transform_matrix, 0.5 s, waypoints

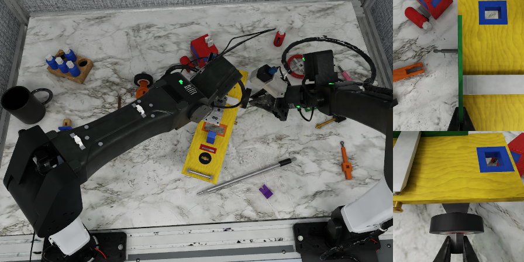R 350 -139 75, 27 77 -58, 93 -36 -5, 14. L 315 -2 134, 46 -13 -88, -34 -94 -4, 4. Camera -24 27 790, 38 -1 -93, -5 -100 -1
right matrix: 0.247 0.932 0.266 0.350 0.525 -0.359 0.772 -0.139 0.815 -0.051 -0.578 0.075; gripper: 0.014
left matrix: 0.818 -0.341 0.463 0.315 -0.316 -0.939 -0.133 -0.002 0.480 -0.038 -0.876 0.134; gripper: 0.004

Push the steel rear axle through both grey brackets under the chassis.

right matrix: 0.243 0.930 0.277 0.353 0.566 -0.368 0.738 -0.149 0.788 -0.022 -0.615 0.080; gripper: 0.000
left matrix: 0.815 -0.346 0.466 0.317 -0.299 -0.938 -0.173 -0.011 0.497 0.002 -0.868 0.135; gripper: 0.000
